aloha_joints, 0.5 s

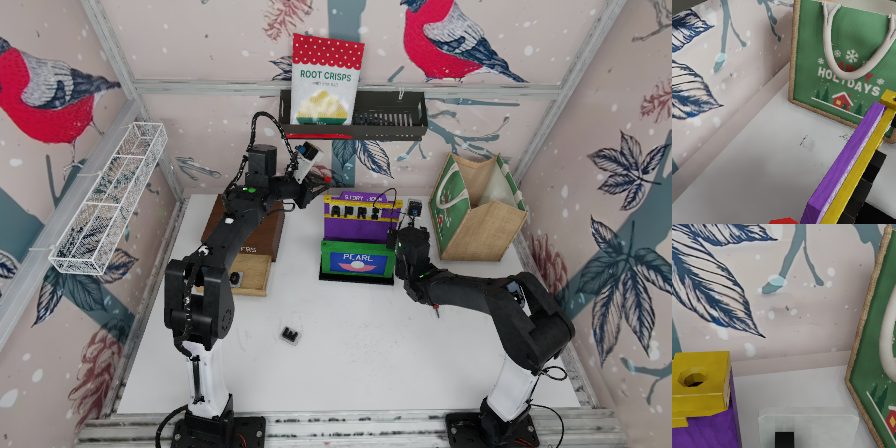R joints 31 103 54 39 40 6, 477 -154 193, 97 -18 -16, -18 -98 1, 6. L joints -13 114 103 -16 45 19, 515 73 293, 46 -82 -34, -87 -50 3, 17. Camera -128 72 919, 63 -3 -78, -2 -100 2
[-0.228, 1.981, 1.789, -0.282, 0.782, 0.327, 0.18, 0.536, 1.806, 0.944, 0.684, 0.706, 0.101, 0.07]

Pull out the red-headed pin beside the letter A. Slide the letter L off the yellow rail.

[-0.228, 1.981, 1.820, -0.306, 0.784, 0.325, 0.00, 0.536, 1.803, 0.944, 0.684, 0.706, 0.100, 0.00]
